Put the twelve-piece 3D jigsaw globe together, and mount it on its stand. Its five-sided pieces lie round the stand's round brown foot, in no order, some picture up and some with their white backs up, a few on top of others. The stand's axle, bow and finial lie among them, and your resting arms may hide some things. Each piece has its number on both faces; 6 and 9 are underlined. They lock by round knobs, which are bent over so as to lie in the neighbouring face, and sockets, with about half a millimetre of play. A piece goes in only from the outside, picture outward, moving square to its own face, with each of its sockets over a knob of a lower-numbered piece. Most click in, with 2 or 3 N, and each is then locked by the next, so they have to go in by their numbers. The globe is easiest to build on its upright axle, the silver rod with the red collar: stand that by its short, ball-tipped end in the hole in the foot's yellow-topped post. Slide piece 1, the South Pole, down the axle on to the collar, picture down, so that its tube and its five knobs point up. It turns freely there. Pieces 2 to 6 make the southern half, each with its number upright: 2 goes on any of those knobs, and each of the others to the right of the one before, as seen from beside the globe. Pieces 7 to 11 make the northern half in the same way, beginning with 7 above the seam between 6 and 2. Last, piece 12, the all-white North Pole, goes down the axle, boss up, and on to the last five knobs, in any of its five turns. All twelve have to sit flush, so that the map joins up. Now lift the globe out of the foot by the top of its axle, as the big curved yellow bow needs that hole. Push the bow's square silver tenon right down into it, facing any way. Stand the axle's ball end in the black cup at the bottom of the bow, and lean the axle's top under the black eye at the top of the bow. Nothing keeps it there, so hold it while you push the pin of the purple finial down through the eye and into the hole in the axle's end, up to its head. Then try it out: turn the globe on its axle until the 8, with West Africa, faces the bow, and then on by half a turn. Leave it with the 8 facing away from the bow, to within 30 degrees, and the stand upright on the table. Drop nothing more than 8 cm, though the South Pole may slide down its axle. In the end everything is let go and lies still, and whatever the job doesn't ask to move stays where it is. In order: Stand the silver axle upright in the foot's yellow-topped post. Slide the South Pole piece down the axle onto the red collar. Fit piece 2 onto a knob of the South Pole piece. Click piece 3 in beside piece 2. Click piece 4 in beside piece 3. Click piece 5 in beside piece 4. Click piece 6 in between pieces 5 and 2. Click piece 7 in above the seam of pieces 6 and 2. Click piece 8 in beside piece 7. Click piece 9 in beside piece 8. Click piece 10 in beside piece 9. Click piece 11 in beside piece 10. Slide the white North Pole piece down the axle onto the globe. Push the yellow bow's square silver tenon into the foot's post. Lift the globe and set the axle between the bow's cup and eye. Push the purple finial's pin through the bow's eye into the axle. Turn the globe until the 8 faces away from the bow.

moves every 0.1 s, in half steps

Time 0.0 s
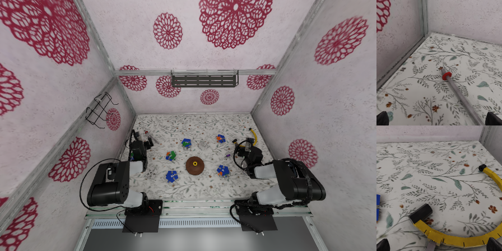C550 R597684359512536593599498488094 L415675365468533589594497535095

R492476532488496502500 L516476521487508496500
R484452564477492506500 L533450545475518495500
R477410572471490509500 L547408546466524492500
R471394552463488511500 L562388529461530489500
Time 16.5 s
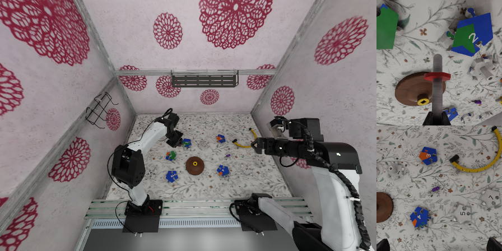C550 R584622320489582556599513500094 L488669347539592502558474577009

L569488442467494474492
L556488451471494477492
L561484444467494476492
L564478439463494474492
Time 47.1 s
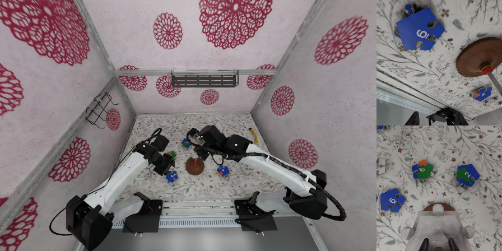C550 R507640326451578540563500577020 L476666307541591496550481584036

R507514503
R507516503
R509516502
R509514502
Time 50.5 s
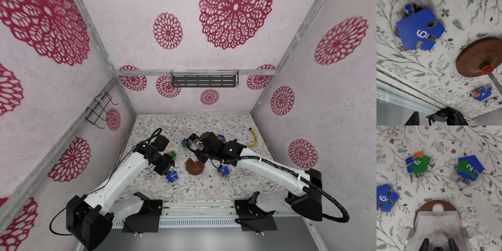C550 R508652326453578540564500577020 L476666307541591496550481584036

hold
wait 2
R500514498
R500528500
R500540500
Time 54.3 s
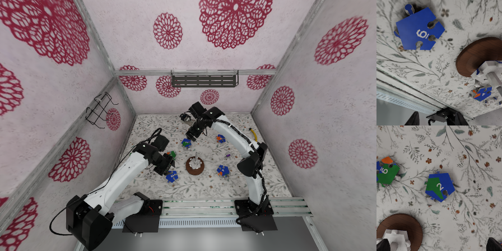C550 R504650358467591526553495585093 L476666307541591496550481584036

R501582526482484493500
R500586520485486497500
R498588513487488498500
R495588507490490500500
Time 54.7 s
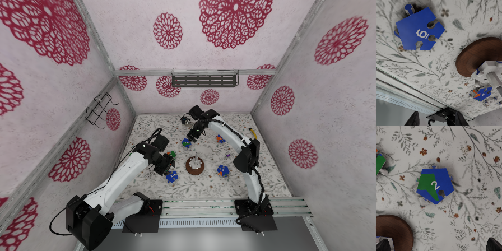C550 R505664363471594519549498587093 L476666307541591496550481584036

R493566503492492501500
R485556505495494505500
R483550505495494505500
R482554501493494503500
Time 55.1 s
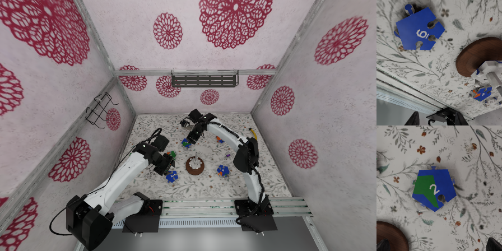C550 R504671364470593519548498588093 L476666307541591496550481584036

R484550499492494501500
R487550494490494502500
R488550492490494500500
R490546490490494500500
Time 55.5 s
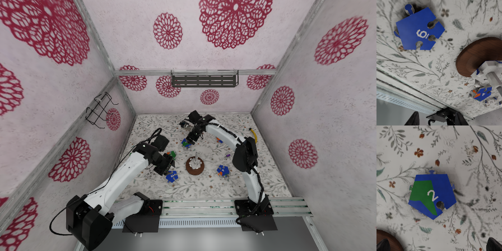C550 R503675366469593520548497588093 L476666307541591496550481584036

R488544490490494500500
R490546488490494500500
R492544487489494498500
R493540485489496498500
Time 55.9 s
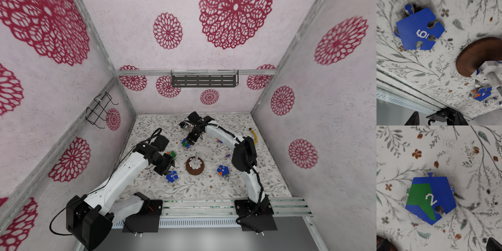C550 R502677367469593520548497588093 L476666307541591496550481584036

R495534487489496498500
R495530485489496498500
R497528484489496498500
R497528484487496498500
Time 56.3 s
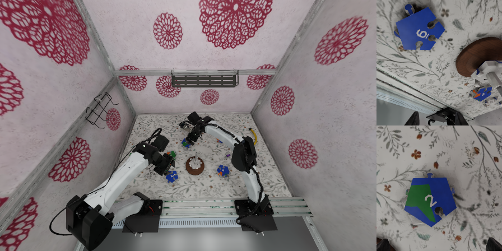C550 R502678367469593520548497588093 L476666307541591496550481584036

R497528484487496498500
R497526484489496498500
R499512486492496500500
R500500490
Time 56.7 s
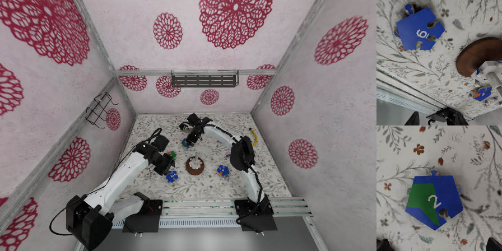C550 R502682366469594516547501588093 L476666307541591496550481584036

R500496492
R499496496
R500496498
R500494500
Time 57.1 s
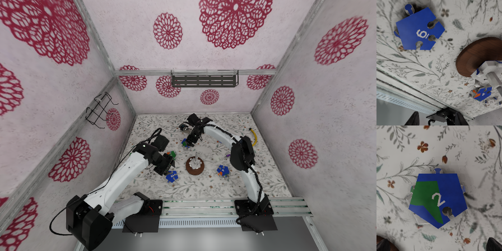C550 R502682365469594514546502589093 L476666307541591496550481584036

R498494502
R498494502
R498494502
R498494502
R498494502
R498494502
R498494502
R498496502
R498496502
R498496502
R498496502
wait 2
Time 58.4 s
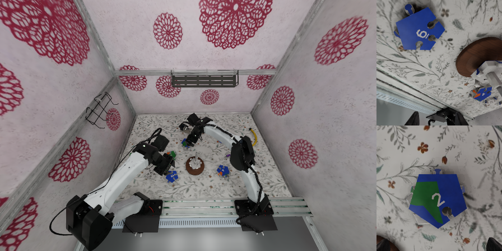C550 R502681365469594514546502589093 L476666307541591496550481584036

hold
R494514503502500502500
R489528504
R485538505504500501500
R489544504
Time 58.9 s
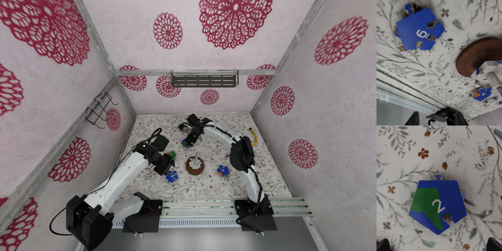C550 R500682365467593516545501589093 L476666307541591496550481584036

R493546503
R497546507
R499550506
R501556504495504497500
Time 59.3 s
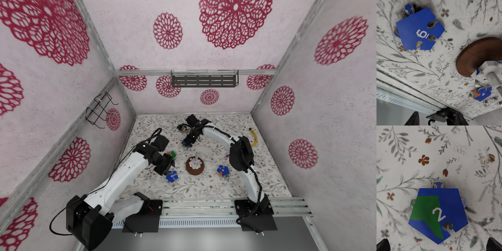C550 R498684366465592518545500589093 L476666307541591496550481584036

R502558502495504495500
R502556500495504497500
R502548500495504497500
R504544497495504495500
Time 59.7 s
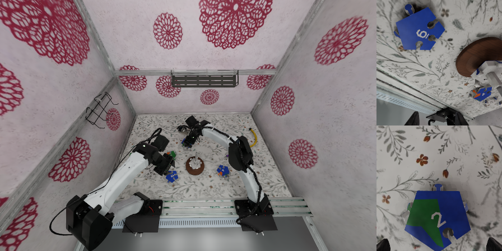C550 R497686367465592518545500589093 L476666307541591496550481584036

R504538497495504495500
R506536497495504495500
R506534499495504495500
R506534499495504495500
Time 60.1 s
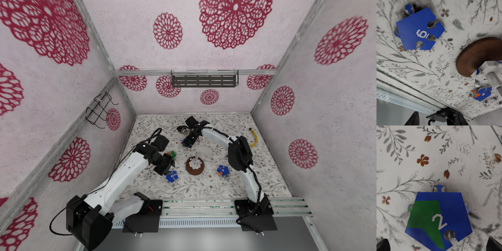C550 R497688367466592517545500590093 L476666307541591496550481584036

R508532499495504497500
R506522499
R504510501
R501500504
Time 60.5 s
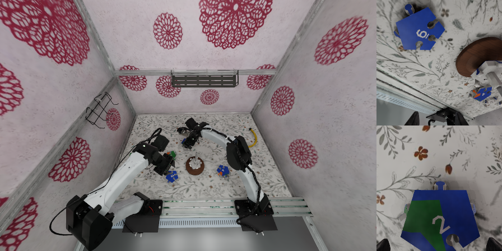C550 R498691366467593516546501589093 L476666307541591496550481584036

R501498504
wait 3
R505502503500500498500
R507508505497502496500
R507508505
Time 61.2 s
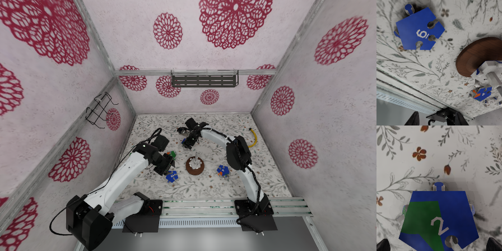C550 R498692366467593516546501589093 L476666307541591496550481584036

R500508502
R496504499500498500500
R494496499
R494500501
